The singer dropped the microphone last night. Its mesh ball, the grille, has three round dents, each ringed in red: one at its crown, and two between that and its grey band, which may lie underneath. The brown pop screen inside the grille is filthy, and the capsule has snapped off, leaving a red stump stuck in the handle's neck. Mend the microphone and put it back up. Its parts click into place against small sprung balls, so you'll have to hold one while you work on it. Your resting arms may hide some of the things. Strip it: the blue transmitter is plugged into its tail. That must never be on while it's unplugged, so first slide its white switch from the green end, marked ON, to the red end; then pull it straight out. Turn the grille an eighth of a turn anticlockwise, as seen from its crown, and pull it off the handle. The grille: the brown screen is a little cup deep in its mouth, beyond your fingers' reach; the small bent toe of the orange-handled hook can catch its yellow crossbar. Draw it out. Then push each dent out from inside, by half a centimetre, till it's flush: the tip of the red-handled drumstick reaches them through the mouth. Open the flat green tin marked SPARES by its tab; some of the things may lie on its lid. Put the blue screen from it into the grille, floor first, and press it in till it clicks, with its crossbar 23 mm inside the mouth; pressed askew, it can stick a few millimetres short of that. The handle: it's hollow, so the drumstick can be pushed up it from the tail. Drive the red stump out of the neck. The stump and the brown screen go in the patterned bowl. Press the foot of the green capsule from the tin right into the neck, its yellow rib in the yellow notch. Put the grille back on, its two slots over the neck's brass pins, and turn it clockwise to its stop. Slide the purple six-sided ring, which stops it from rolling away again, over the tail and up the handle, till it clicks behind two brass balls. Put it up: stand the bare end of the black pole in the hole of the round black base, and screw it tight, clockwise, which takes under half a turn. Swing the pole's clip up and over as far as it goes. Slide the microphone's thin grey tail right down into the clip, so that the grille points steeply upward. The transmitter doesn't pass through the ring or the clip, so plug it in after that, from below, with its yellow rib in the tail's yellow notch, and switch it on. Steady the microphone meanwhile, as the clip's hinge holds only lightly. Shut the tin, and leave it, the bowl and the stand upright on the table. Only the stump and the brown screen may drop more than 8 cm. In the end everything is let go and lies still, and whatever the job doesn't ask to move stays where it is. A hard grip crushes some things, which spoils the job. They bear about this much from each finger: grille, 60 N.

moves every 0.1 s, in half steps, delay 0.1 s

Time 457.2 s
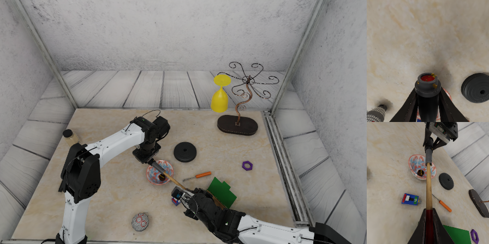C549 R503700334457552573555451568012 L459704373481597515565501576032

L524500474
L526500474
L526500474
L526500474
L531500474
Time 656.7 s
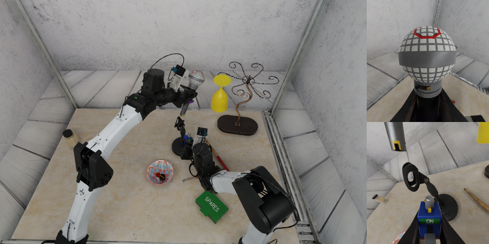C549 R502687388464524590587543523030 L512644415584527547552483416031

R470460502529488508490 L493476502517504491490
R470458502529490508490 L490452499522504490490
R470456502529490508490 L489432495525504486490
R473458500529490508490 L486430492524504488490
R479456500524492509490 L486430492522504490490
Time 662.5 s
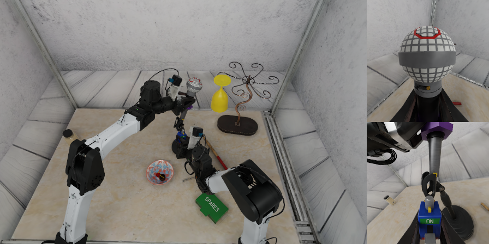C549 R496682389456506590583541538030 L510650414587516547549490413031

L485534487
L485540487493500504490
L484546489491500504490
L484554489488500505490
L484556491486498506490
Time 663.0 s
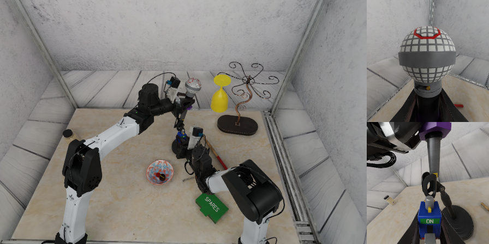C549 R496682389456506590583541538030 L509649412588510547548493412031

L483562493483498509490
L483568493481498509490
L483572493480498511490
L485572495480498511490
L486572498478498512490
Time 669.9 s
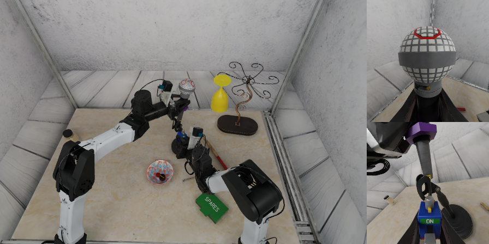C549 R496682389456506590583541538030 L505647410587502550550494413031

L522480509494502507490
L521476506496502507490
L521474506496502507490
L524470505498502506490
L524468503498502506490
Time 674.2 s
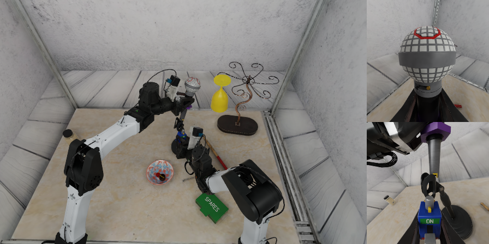C549 R496682389456506590583541538030 L509650414586514549551487415031

L480488490
L483488493
L490490493
L495496494
L499502496
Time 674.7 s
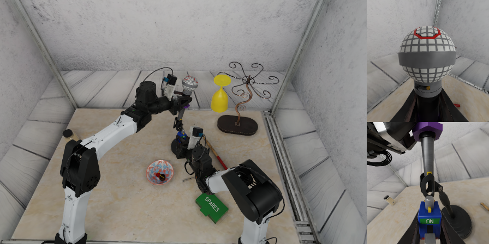C549 R496682389456506590583541538030 L506648413586515549551485415031

L501504498
hold
hold
hold
hold
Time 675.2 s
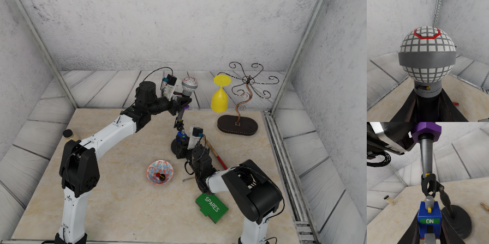C549 R496682389456507590583541538030 L506649413586516549551484416031

hold
L501500498
L499504498
L497504497
L497500497
L497492497507500498490
L497488497509500496490
L496486499509500496490
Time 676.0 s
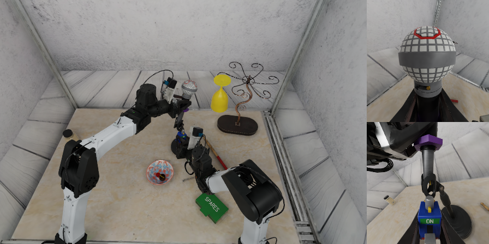C549 R496682389456507590583541538030 L506653412586518548551483416031

L498486499507500496490
L498488499507500496490
L496490499507500496490
L496492499507500498490
L498490501507500498490
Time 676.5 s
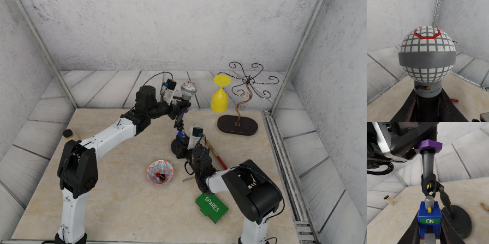C549 R496682389456507590583541538030 L506654411586518548551483416031

L498490501507500496490
L496492501507500496490
L496492501507500498490
L498486501507500498490
L499482502507500498490
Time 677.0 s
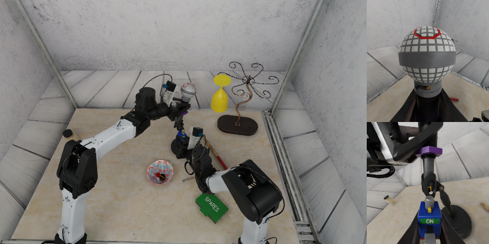C549 R496682389456507590583541538030 L505655411586518548551483416031

L499482502507500498490
L499482502507500498490
L499482502507500498490
L499484502507500498490
L498486501
L498490501
L500494500
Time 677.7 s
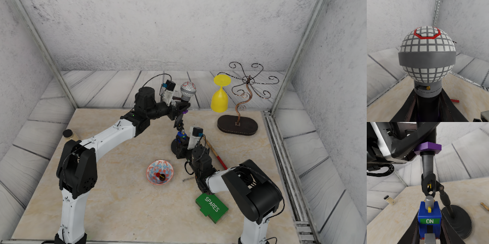C549 R496682389456507590583541538030 L505654411586516549551484415031

L500500500
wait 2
L500506500
L498510499
L497514497
L497520497
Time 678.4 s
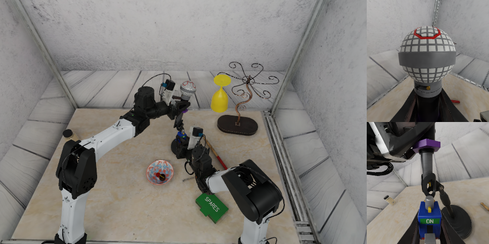C549 R496682389456507590583541538030 L505653411586514549551485415031

L495524496
L495524496
L495526496496498501490
L494524498
L494526498
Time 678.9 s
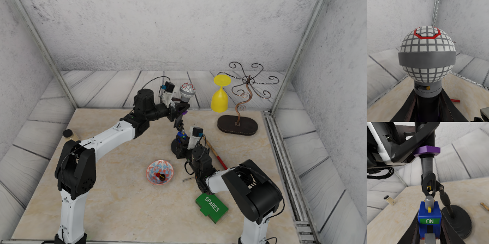C549 R496682389456507590583541538030 L504655410586514549551486415031

L494526498
L492526498493498502490
L492528498493498502490
L492528500493498502490
L492528498493498502490
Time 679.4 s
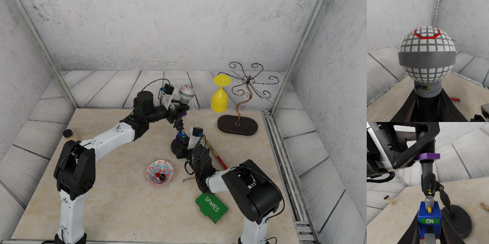C549 R496682389456507590583541538030 L504657410586514549551486415031

L494528498
L494528498
L494526498
L493526496
L494524498
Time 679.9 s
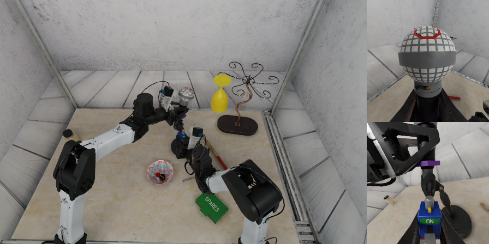C549 R496682389456507590583541538030 L503659409586515549551485415031

L496522499
L496516501
L496516501
L498516501
L498516501
L498516501
L498516499
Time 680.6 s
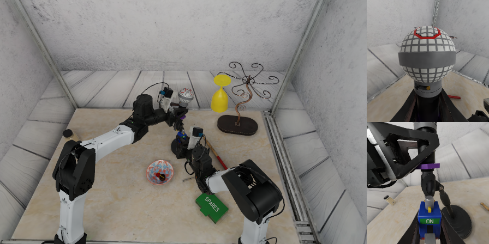C549 R496682389456507590583541538030 L503660409586515549551485415031

L498516501
L498512501
L499510502
L499510502
L499510502
L500508500
L500508500
L500508500
L500508500
L500508500
L500508500
L500508500
L500508500
L500508500
L500508500
L500508500
L500508500
R488522497502500501490 L500506500
R474544495504498499490 L500508500
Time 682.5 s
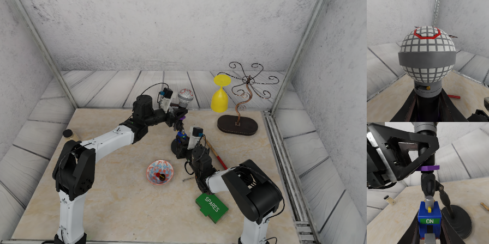C549 R496683389456506590583541538030 L502661409586515549551485415031

R471560498506500500490 L500506500
R466554496510498501490 L500506500
R472526504514500502490 L500506500
R475500514517502505490 L500506500
R481478515517502505490 L500506500
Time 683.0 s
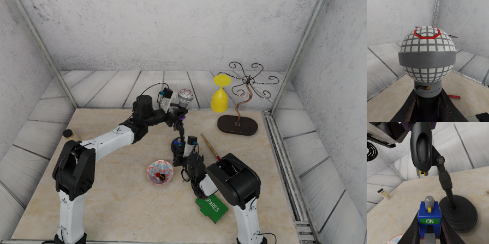C549 R492698388456510589584540537030 L502661409586515549551485415031

R484470520515502506490 L500506500
R485474523512500503490 L500506500
R486482525510500503490 L500506500
R491490518506500500490 L500506500
R491494516 L500506500
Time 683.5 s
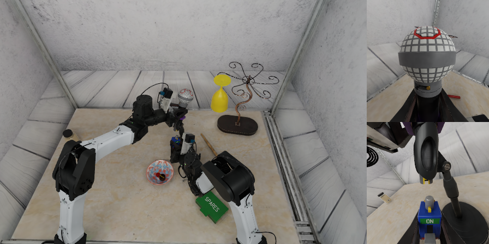C549 R489696392456505590583540539030 L502661409586515549551485415031

R489494516 L500506500
R488494519 L500506500
R486500519 L500506500
R489504516 L500504500
R492504512 L500506500
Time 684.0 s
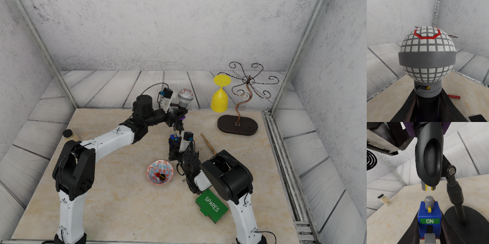C549 R487695395456503590583540539030 L502661409586515549551485415031

R496504507 L500504500
R496502505 L500506500
R496502505 L500504500
R496502505 L500504500
R498500506 L500504500
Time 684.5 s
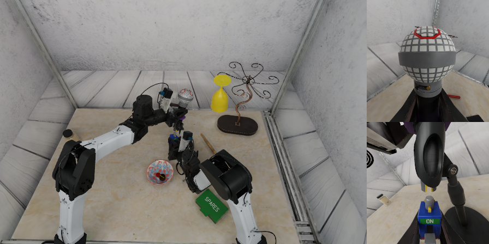C549 R487695395456503590583540539030 L502661409586515549551484415031

L500504500
L500504500
hold
hold
hold
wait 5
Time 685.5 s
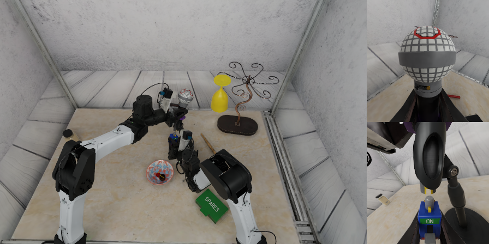C549 R487696396456503590583539539030 L502661409586515549551484415031

hold
R500498500
R502494501
R502492501500502500490
R504488501
R506482502
R505476504
R507468504
R507462506
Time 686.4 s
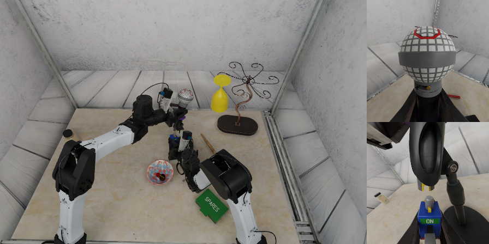C549 R487697396456506590584538538030 L502661409586515549551484416031

R507456506505502504490
R507448506505502504490
R507444504507502504490
R507444504507500504490
R503452503507500504490
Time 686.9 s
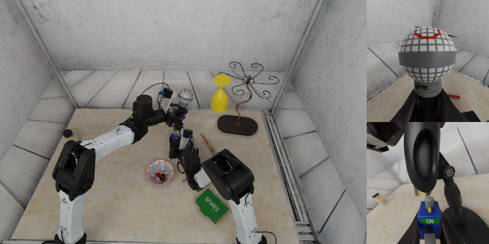C549 R488696397457507590585538537030 L502661409586515549551484416031

R502458501507500504490
R500462500507500504490
R501462498507500504490
R501462498507500504490
R501462498507500504490
R501464498507500504490
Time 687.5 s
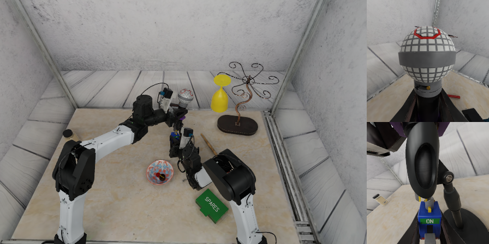C549 R488694398457507590585538537030 L502661409586515549551484416031

R500472500505500504490
R500474500507500504490
R500474500507500504490
R500474500507500504490
R500474500507500504490
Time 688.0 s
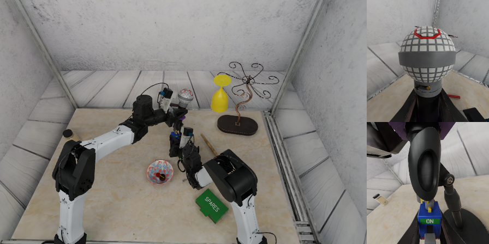C549 R488694398457508590585538537030 L502661409586515549551484416031

R500500500500500500490 L500500500
hold
L500498500
L500496500
L500494500
L500492500
L502490501
L501488502
L501484502
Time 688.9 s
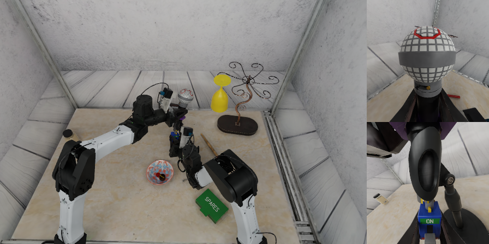C549 R488694397457508590585538537030 L502661409586516549551484416031

L502486501
L502486501
L502486501
L502486501
R497500497 L502486501
R492502491501500502490 L502486501
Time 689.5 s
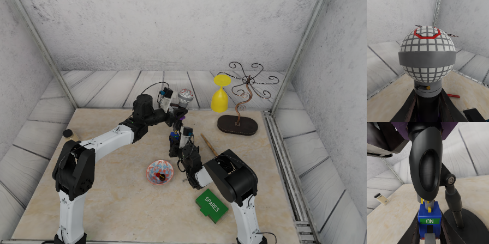C549 R488694397456508589584538538030 L502661409585517549552484416031

R491502489503500503490 L502486501
R495504490505502504490 L502486501
R494504492 L502486501
R497506495 L502486501
R502518499 L502486501505500497490
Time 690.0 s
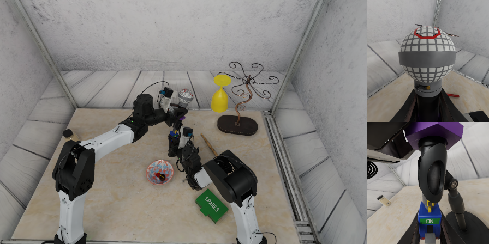C549 R487691397457503590584539539030 L502661409586518549551482416031

R502522501495500496490 L501486502507500498490
R502524501493498496490 L501486502507500498490
R502520501493498496490 L501486502507500498490
R500516500493498496490 L501486502507500498490
R500516500493498496490 L501486502507500498490
R500518500493498496490 L501486502505500497490
R498520499493498496490 L499486502505500497490
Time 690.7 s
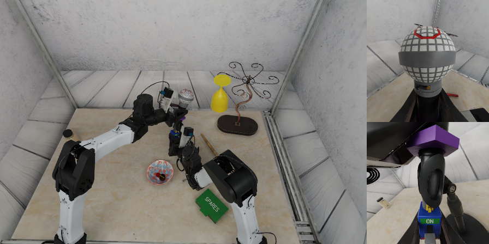C549 R488689397458501591584539538030 L503661408586518548551482416031

R496522499491498495490 L499486504505500497490
R496522499491498495490 L499488504
R496522499491498495490 L499488504
R496522499491498495490 L499488504
R498522499493498496490 L499488504
R498522499493498496490 L499488502
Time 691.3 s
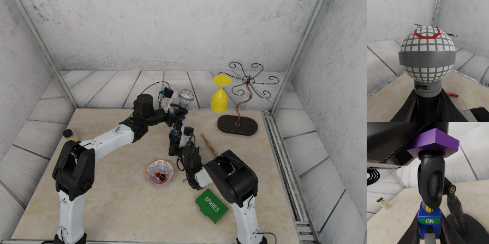C549 R488689397458502591584539538030 L503661408586518548551482416031

R498520499493498496490 L499488502
R498520499493498496490 L499488502
R499520498495498496490 L499488502
R499520498495498496490 L501488502
R499520498495500496490 L499488502
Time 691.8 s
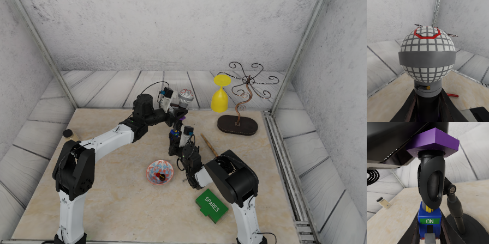C549 R488689397457503590584539538030 L502661409586518548551482416031

R499518498495500496490 L499488502
R501518498 L500490500
R502518499 L500490500
R502518499 L499490502
R501518498 L500490500
R502518499 L500490500
R502516499 L500490500
R502516499 L500490500
R502516499 L500490500
R501516498 L500490500
R502516499 L500490500
R502514499 L500492500
hold
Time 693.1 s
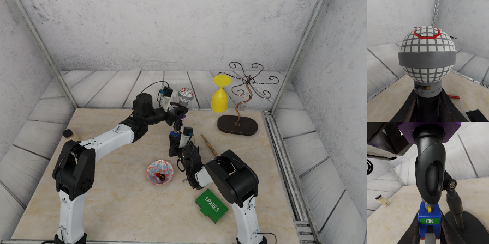C549 R488694397457509590585538537030 L503657410586513549550485415031

R500474506507502506490 L499522496493500504490
R502462509510502507490 L500526494490500505490
R504458509510502507490 L500526494490500505490
R505452512508502507490 L500526494490500505490
R503452511508502507490 L500524494490500505490
R500448508510502507490 L500524494490500505490
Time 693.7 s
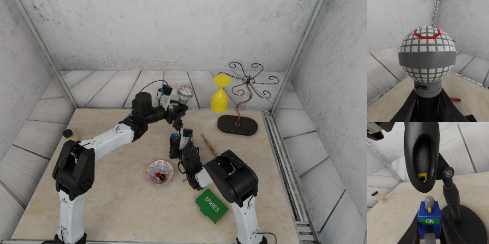C549 R489696396457513589586537536030 L503657410586512549550486415031

R499442510514500510490 L500522494493500504490
R499438510516500511490 L501514496
R499436510516502511490 L501504496
R499436510516502511490
R499438510516500511490 L502496499
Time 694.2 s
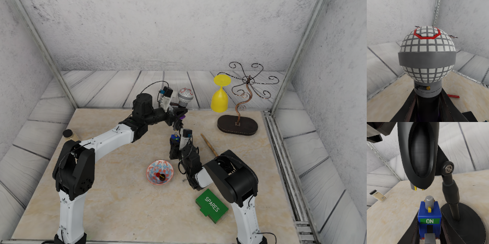C549 R489697396457514589586537535030 L502660409586517549551483416031

R500446508514500510490 L502496499
R501464504510500507490 L502494499
R500500500500500500490 L500500500
hold
hold
hold
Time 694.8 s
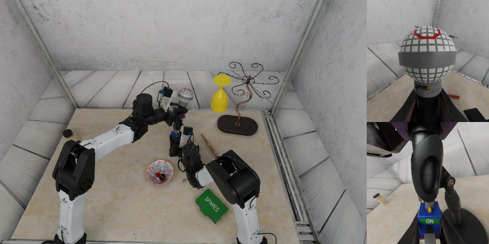C549 R489693397457510590585538536030 L502660409586516549551484416031

R500496500
R501492502502500501490
R501488502503500503490
R501484502
R501480504505500504490
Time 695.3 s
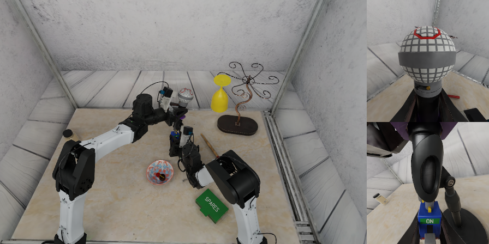C549 R489693397457510590585538536030 L502660409586516549551484415031

R503478505505500504490
R503472505507500504490
R502470507509500505490
R502470507507500504490
R501472504507500504490
R501472504507500504490
R501472504507500504490
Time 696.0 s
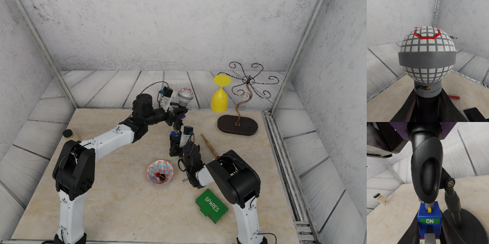C549 R489692397457510590585538537030 L502660409586515549551484415031

R501472504507500504490
R501474504507502504490
R501474504507502504490
R501478504507502504490 L500506500
R501480504507502504490 L500510500
R501482502505502504490 L500512500
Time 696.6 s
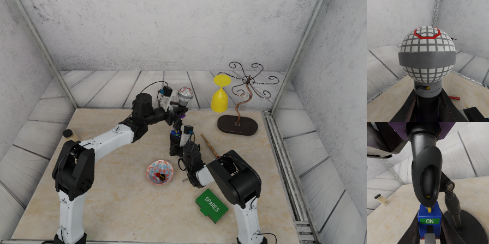C549 R489691398457509590585538537030 L502658409586514549551485415031

R501484502505500504490 L500512500
R501484502505500504490 L500512500
R501484502505500504490 L500512500
R501484502505500504490 L500512500
R499484502505500504490 L500512500
R499484502505500504490 L500512500
R501484502 L500512500
R501484502 L500512500
R501486502 L500512500
R499486502 L500512500
R501488502 L500512500
R499488502 L502514501
R496490499506502502490 L500512500
R490494497506502502490 L500512500
R489498495508504502490 L500514500
R489504495508506500490 L501518502495500503490
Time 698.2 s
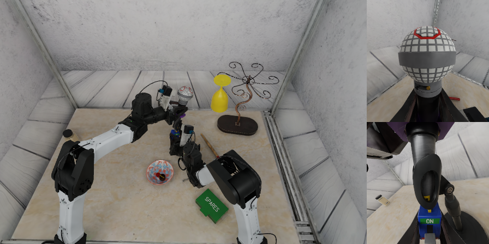C549 R489690398456507590584538538030 L502657409586513549551485415031

R491506495506506500490 L501522502494500505490
R492512498 L499528502493500504490
R496512501 L499530502492500506490
R498532499494502492490 L501520504
R498532499494502492490 L501520504
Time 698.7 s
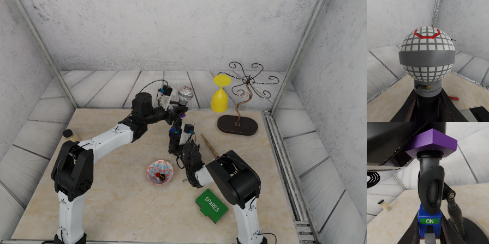C549 R488685398458500591584539539030 L502657409586514549551484415031

R499528502494502492490 L501518504
R499524502494502492490 L501518504
R499524502494502492490 L501518504
R499524502494502492490 L501518504
R499524502494502492490 L499518504
R499524502494502492490 L501518504
R499524502494502492490 L501518504
R499524502493502494490 L499518504
R500524500493502494490 L499518504
R500522500493500494490 L501518504
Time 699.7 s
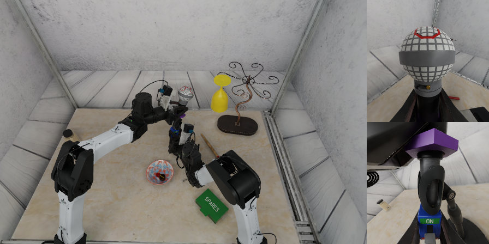C549 R488686398458501591584538538030 L502657409586514549551485415031

R501522498495500496490 L499516504
R501516498 L499512502
R501512498 L499506502
R501510498 L500504500
R501510498
R497512497 L498504499
R493514494 L498506499
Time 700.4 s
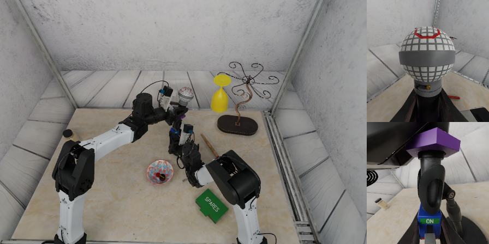C549 R488687398459503591585537537030 L502659409586515549551484416031

R493516494 L499506498
R496514493 L497506497
R494516492 L497506495
R494518492 L497506495
R494516492 L499504496
